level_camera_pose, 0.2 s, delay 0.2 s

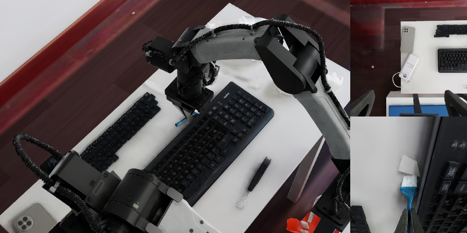R 34 1170 765, 1 100 -7, 82 -4 -57, 5. L -143 849 350, -37 88 30, 65 2 76, 94. Camera 1204, 0 84 54, 100 0 0
R508792441501600493582496443005 L464712337463588530565502576094

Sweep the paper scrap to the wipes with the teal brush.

R510796443500600494582496444000
